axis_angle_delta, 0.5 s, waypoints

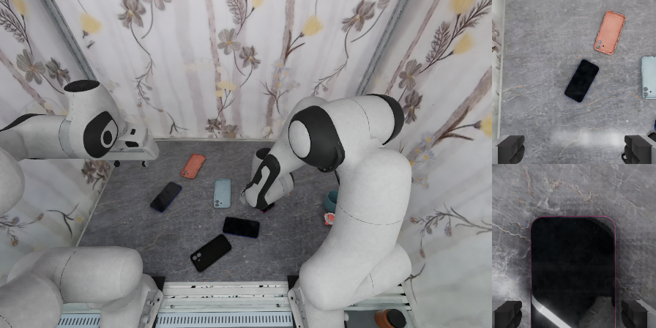R 387 -133 24, -1 0 -100, 60 -80 -1, 78. L 331 309 318, 2 1 -100, 3 -100 -1, 78. Camera -120 -43 875, 63 -3 -78, -1 -100 3

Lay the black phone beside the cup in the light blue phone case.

right position: 0.1 -0.1 -1.1; rotation: 0.09 -0.32 -0.94 0.6
